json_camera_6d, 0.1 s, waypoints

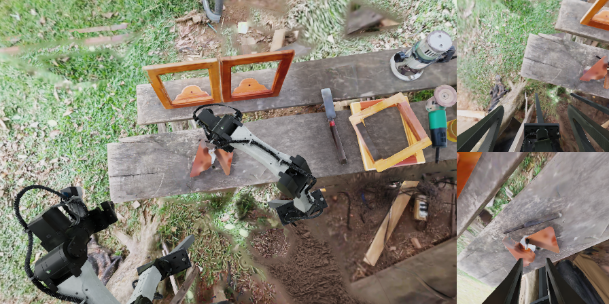R -21 -39 977, -5 12 99, 85 52 -2, 34. L -407 181 763, -16 -24 96, 92 -37 7, 94. Camera 1093, 0 -18 -98
{"right": {"position": [-0.021, -0.039, 0.977], "rotation": [0.520, -0.844, 0.129, 0.852, 0.523, -0.019], "gripper": 0.034}, "left": {"position": [-0.407, 0.181, 0.763], "rotation": [-0.344, -0.897, -0.279, 0.925, -0.375, 0.066], "gripper": 0.094}}

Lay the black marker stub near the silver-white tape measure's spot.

{"right": {"position": [-0.049, -0.030, 0.992], "rotation": [0.677, -0.720, 0.151, 0.735, 0.668, -0.112], "gripper": 0.033}, "left": {"position": [-0.407, 0.181, 0.763], "rotation": [-0.344, -0.897, -0.279, 0.925, -0.375, 0.066], "gripper": 0.094}}
